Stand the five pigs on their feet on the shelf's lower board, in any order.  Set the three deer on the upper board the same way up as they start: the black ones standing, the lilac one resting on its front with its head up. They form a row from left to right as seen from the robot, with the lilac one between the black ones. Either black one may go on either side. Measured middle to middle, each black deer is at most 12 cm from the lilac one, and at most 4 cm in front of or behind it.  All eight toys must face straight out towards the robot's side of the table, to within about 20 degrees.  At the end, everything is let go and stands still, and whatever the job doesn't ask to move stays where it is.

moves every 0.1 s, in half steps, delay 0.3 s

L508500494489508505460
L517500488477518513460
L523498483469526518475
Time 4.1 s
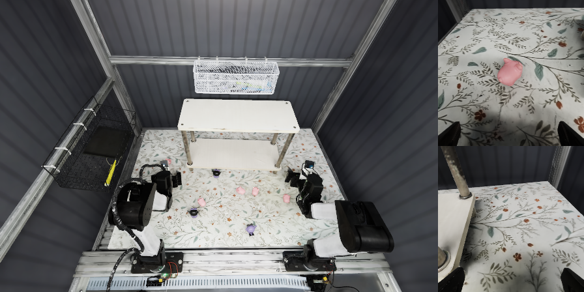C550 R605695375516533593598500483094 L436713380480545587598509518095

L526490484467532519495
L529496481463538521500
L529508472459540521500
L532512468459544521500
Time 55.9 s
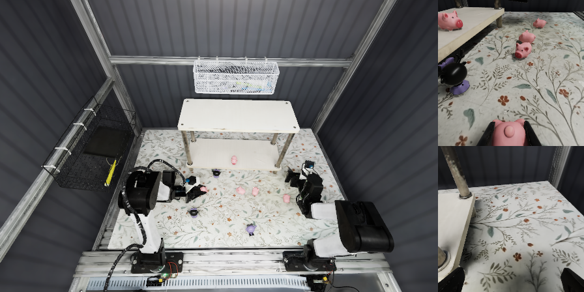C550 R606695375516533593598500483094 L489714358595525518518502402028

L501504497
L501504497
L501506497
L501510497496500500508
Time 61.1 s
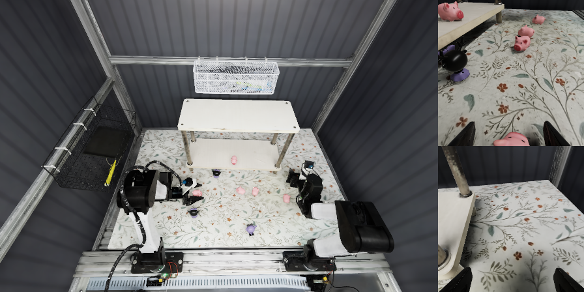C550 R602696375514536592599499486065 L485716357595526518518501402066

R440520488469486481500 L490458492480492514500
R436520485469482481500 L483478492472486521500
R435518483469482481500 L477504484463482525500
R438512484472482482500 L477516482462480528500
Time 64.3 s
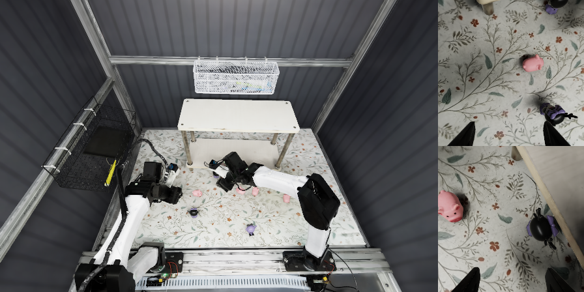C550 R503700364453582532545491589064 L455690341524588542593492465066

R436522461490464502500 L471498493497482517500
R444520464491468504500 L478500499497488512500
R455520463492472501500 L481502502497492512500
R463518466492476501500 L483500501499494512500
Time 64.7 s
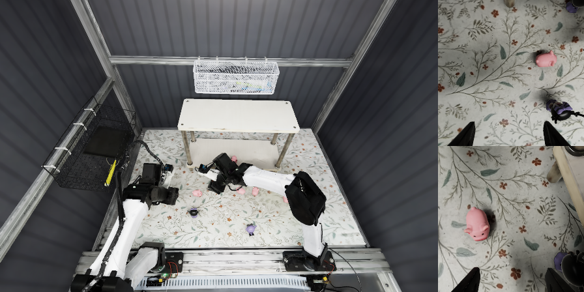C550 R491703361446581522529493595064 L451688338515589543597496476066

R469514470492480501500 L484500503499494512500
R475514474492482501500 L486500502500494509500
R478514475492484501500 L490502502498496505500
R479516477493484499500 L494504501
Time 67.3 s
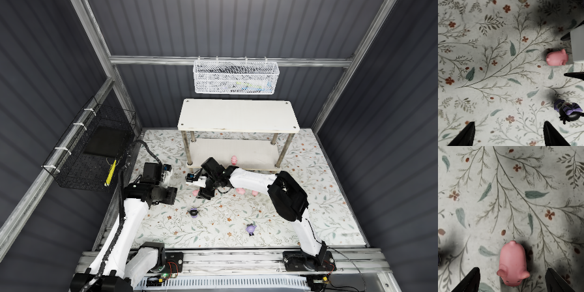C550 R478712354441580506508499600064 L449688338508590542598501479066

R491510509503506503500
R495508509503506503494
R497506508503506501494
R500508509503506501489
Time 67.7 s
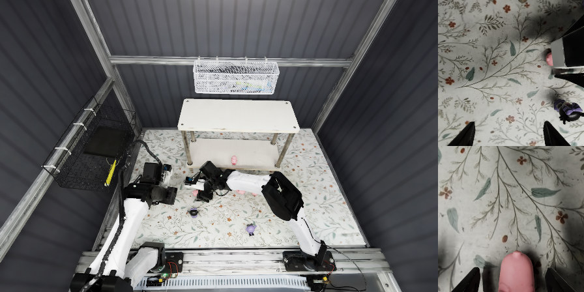C550 R476716354440580505508499600064 L449688338508590542598501479066

R501510506502506499489
R501510506502506499489
R502510505502504499489
R504510505501504497489
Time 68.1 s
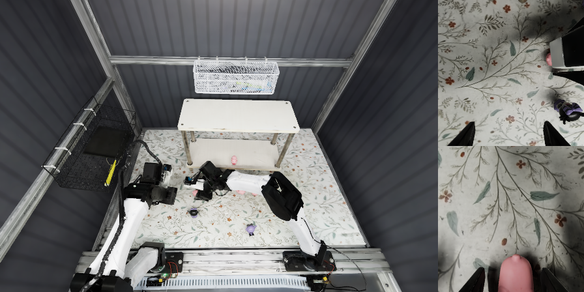C550 R476715354440579506508499600052 L449688338508590542598501479066

R505508502499502498489
R504508500499502498489
R504504498499500498489
R503502501500500500489
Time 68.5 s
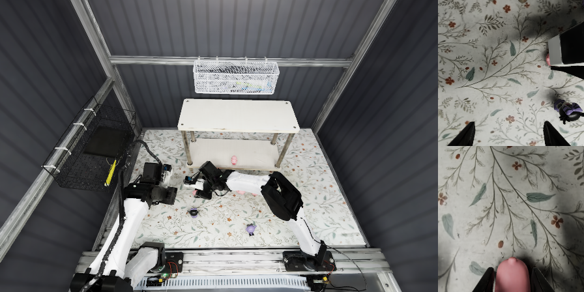C550 R475716355440579508510498599034 L449688338508590542598501479066

R504502498499500498489
R505504498499500498489
R505504498499500498494
R505504498499500498494
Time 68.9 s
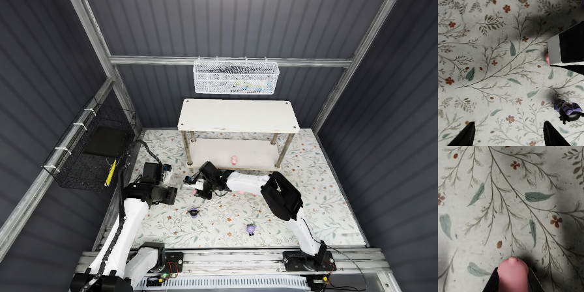C550 R475716355439579508511498599024 L449688338508590542598501479066

R505494498499500498494
R505482498499500498504
R509462505499506498500
R512440512499512498500
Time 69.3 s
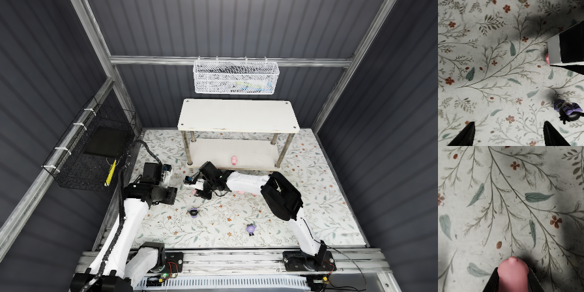C550 R475716355439579508511498599024 L449688338508590542598501479066

R518424529499528498500
R519408546500542500500
R515394561502552505500
R512382571507556510500
R513378573508558512500
R518380573508560512500
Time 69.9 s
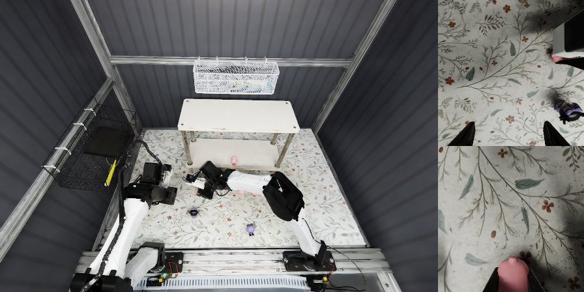C550 R479714357446583514525500597024 L449688338508590542598501479066

R522384569508562512500
R526386563509562511500
R531388558509562511500
R533388558509562511500
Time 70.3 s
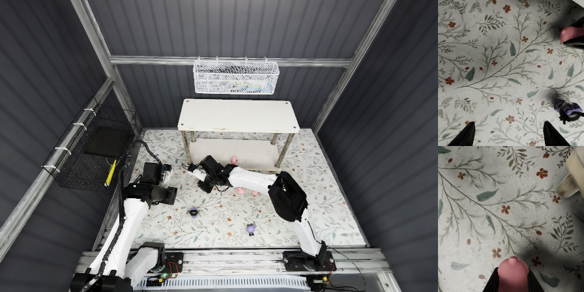C550 R482706365453583529550499586024 L449688338508590542598501479066

R535392554510562513500
R538396551510562513500
R545404550509562511500
R547410551511562510500
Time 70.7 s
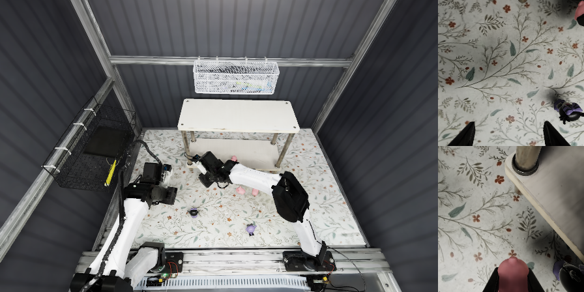C550 R486701370462584539570498571024 L449688338508590542598501479066

R552422556511562510500
R557440558511564510500
R561460567510564508500
R562478573510564507500
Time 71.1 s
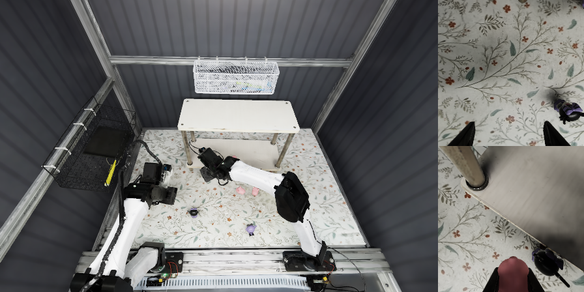C550 R493695376476583551588498547024 L449688338508590542598501479066

R554496572509558505500
R549510564505550502500
R541510552505540502500
R530494541507530501500
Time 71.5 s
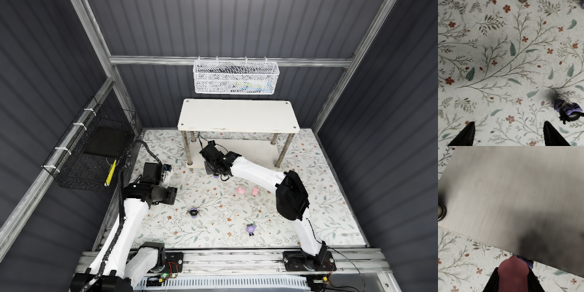C550 R501694384489581558598499520024 L449688338508590542598501479066

R520486535508522503500
R513482534511516504500
R512486532510514502500
R512488532510512502500
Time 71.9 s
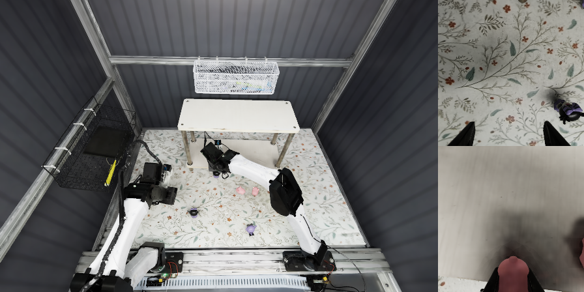C550 R505699389499582557600498505024 L449688338508590542598501479066

R508490532510510502500
R507492530508508503500
R505496531508506503500
R506498528507506501500
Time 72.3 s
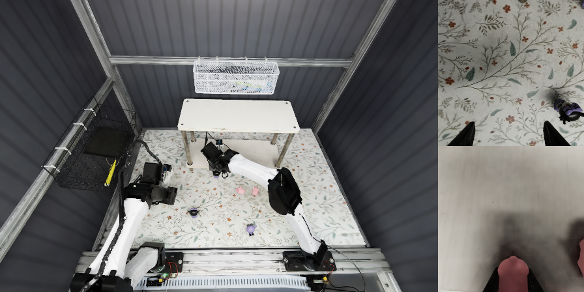C550 R506700390501582558600498501024 L449688338508590542598501479066

R505500526507506501500
R505500522504504500500
R507500521504504500500
R506500519
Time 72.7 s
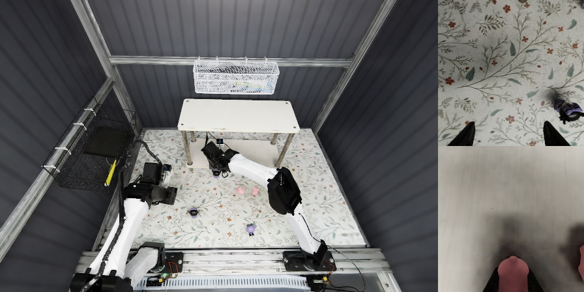C550 R506700392500581559600499500024 L449688338508590542598501479066

R506500517
R507500516
R507500516
R507500515
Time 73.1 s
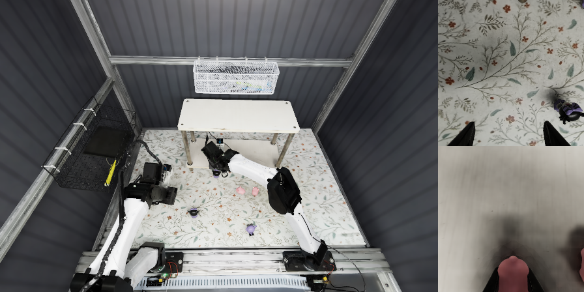C550 R506700392500580560600500500024 L449688338508590542598501479066

R507500510
R504500505
hold
hold
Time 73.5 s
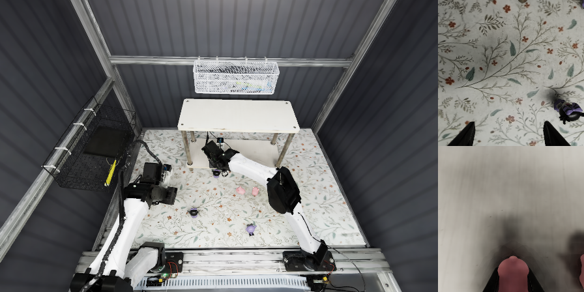C550 R507700394501579561600500498024 L449688338508590542598501479066

hold
hold
R502500499499500498540
R501500497499500498540
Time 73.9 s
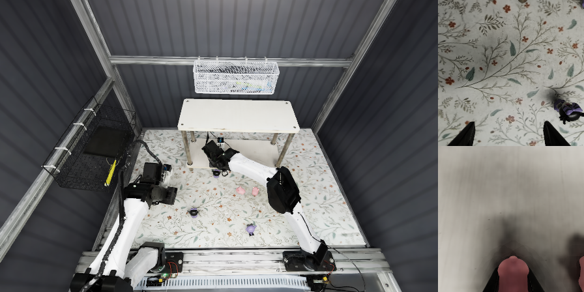C550 R507700394501579561600500498024 L449688338508590542598501479066

R501500497499500498525
R499492498
R497492499
R497492499
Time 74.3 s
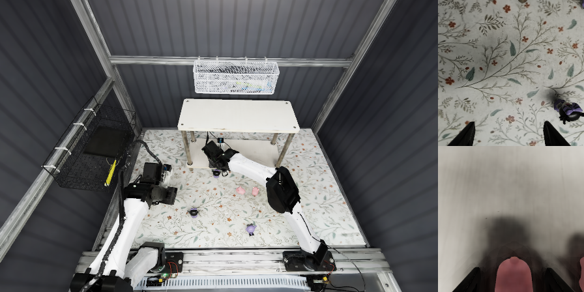C550 R507701394502580560600499498064 L449688338508590542598501479066

R497492499
R497492499
R497488488
R497482479
R498472461
R501462445
R504450421498498501500
R503436411
R507426409500498504500
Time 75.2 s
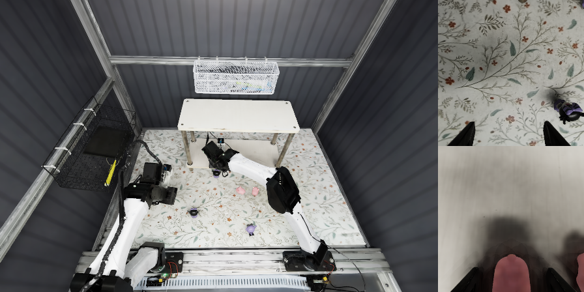C550 R508701392503580560600497498065 L449688338508590542598501479066

R509432437502502505500
R535452451493496499500
R562476457483490492500
R561490461481488491500
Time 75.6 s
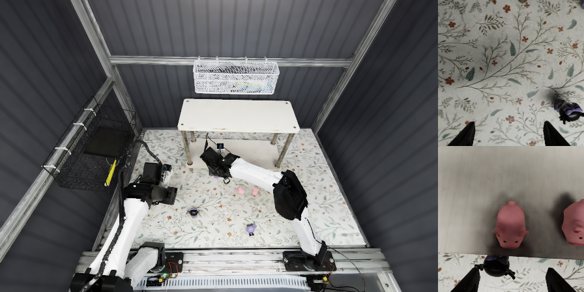C550 R508695378502582557600497501065 L449688338508590542598501479066

R566492461474482492500
R567490459471476493500
R558494458473476494500
R561496455472474495500
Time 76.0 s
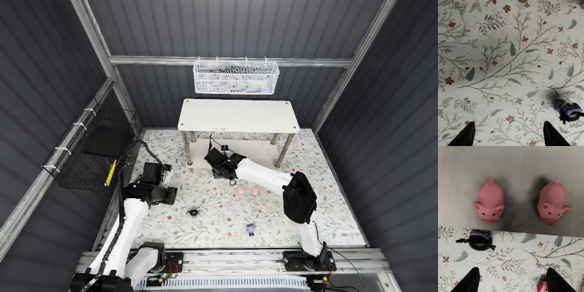C550 R516694374506586550600491504065 L449688338508590542598501479066

R561500450470470496500
R553502452471474498500
R558504449469472499500
R560508449467468500500
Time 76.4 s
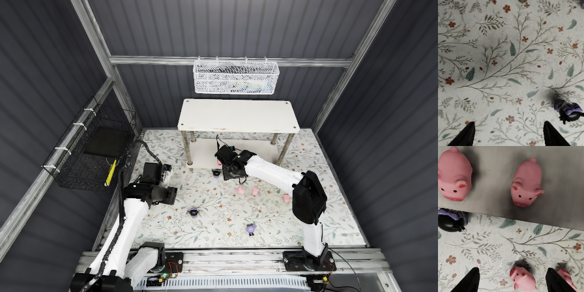C550 R527695370507592538598487515065 L449688338508590542598501479066

R552508450471470500500
R551514453470468502500
R545520453471468504500
R545524453471470504500
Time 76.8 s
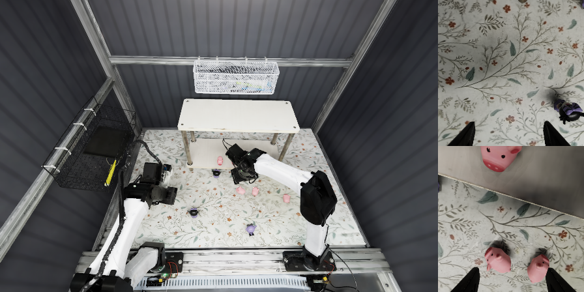C550 R538698365507597524595486527065 L449688338508590542598501479066

R536522459476472504500
R526518464481476506500
R516512468484478507500
R514508474486482508500
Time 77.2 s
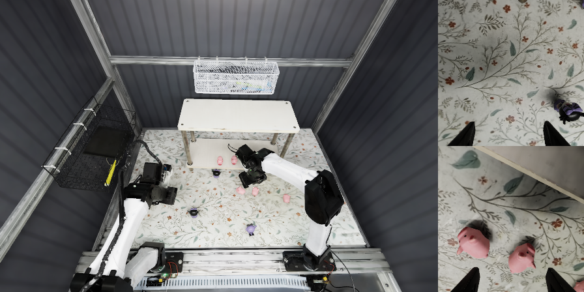C550 R546703362507599512591489539065 L449688338508590542598501479066

R510504478488484508500
R509506476490486507500
R506506475490488507500
R508510474487490506500
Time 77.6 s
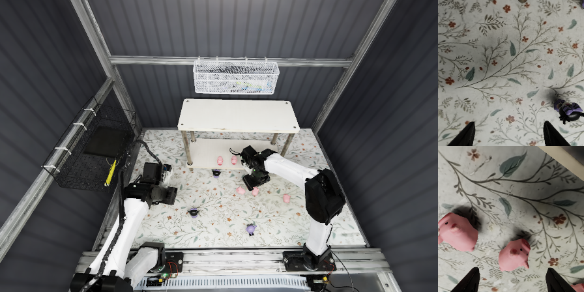C550 R549706360506600506588492547065 L449688338508590542598501479066

R508508479490490507500
R506506480490492507500
R503506477491464504500
R497502479493436503500
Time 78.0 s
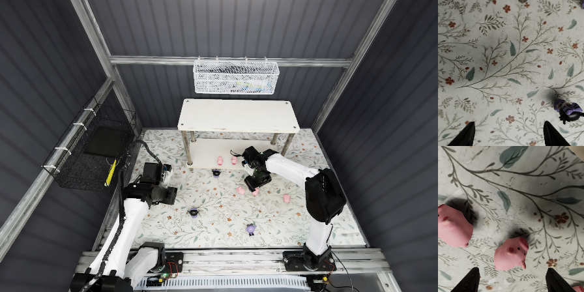C550 R551707360505600504586494551065 L449688338508590542598501479066

R497502479493398503500
R497502479494370501500
R497502479494352501500
R497502479494342501500
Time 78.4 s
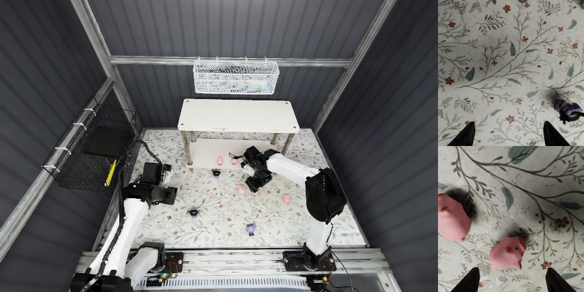C550 R551708359505600503572494569065 L449688338508590542598501479066

R497502479494338501500
R497502479494336501500
R497502479494350501500
R497502479494364501500
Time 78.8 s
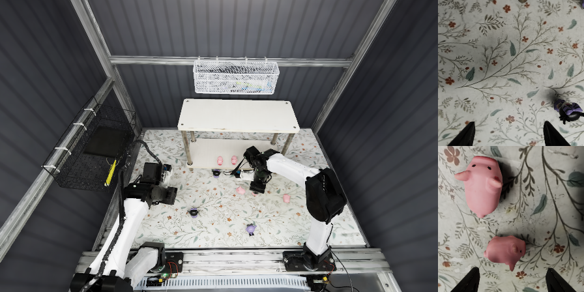C550 R550708359504600505509495599065 L449688338508590542598501479066

R497502479493406503500
R497502479493442503500
R497502479494470505500
R497502479494484505500
